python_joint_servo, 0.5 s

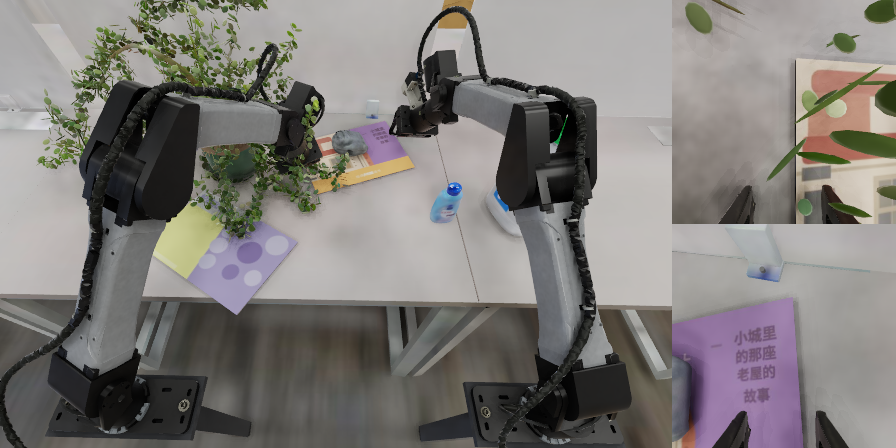R joints 10 149 127 -32 -14 4, 620 -155 43, 52 34 -78, 26 -94 -24, 42. L joints -26 136 102 -27 -14 -48, 522 93 23, 53 0 -85, 35 -91 22, 44. Camera -47 -2 566, 58 1 -82, 2 -100 0
right.servo_j([0.180, 2.596, 2.222, -0.555, -0.248, 0.073])
right.gripper.move(0.042)
left.servo_j([-0.461, 2.370, 1.786, -0.471, -0.238, -0.834])
left.gripper.move(0.044)

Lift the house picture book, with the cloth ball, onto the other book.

right.servo_j([0.183, 2.614, 2.131, -0.478, -0.226, 0.093])
left.servo_j([-0.470, 2.394, 1.750, -0.390, -0.239, -0.838])
left.gripper.move(0.042)
